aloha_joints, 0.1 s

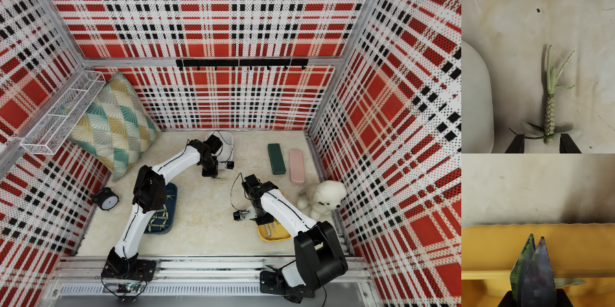R joints 29 87 57 -61 12 -74, 227 -217 71, 6 -19 -98, 97 22 2, 27. L joints -31 139 124 -63 6 55, 439 24 45, 11 -19 -98, -99 -7 -10, 25. Camera -72 -103 892, 61 5 -79, 8 -100 0
[-0.542, 2.432, 2.160, -1.095, 0.097, 0.965, 0.28, 0.510, 1.520, 0.988, -1.071, 0.202, -1.299, 0.31]

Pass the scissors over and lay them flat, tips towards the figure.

[-0.585, 2.036, 1.737, -0.747, -0.019, 0.709, 0.54, 0.510, 1.520, 0.988, -1.071, 0.202, -1.299, 0.00]
